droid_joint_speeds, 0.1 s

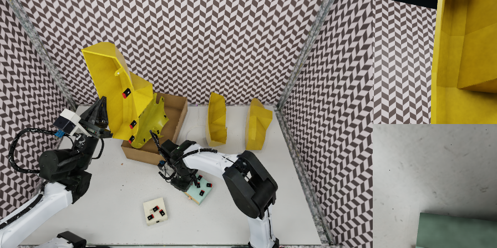R joints 46 111 79 -57 0 -13, 247 -48 50, 0 0 -100, 85 -52 0, 13. L joints -22 62 38 64 6 2, 300 168 470, 67 -38 64, -43 -90 -9, 3. Camera -117 -60 870, 64 1 -77, 0 -100 0

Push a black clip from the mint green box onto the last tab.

[0.09, -0.37, 0.11, -0.16, 0.11, -0.10, 1.00, 0.00, 0.00, 0.00, 0.00, 0.00, 0.00, 1.00]
